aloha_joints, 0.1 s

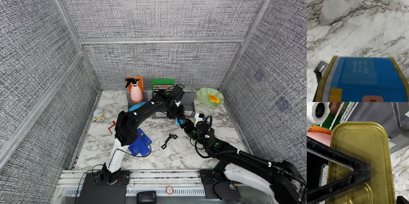R joints 40 52 19 15 7 69, 264 -110 181, 81 51 -29, 1 -50 -87, 77. L joints -48 124 121 -65 20 -43, 297 -106 183, 0 -49 -87, -15 -86 49, 48. Camera -156 56 856, 66 1 -75, -1 -100 -2
[-0.834, 2.156, 2.118, -1.127, 0.348, -0.753, 0.52, 0.698, 0.913, 0.338, 0.270, 0.117, 1.199, 0.83]

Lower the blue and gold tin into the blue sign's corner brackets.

[-0.834, 2.154, 2.116, -1.125, 0.366, -0.748, 0.04, 0.709, 0.698, 0.330, 0.040, 0.121, 1.215, 0.84]
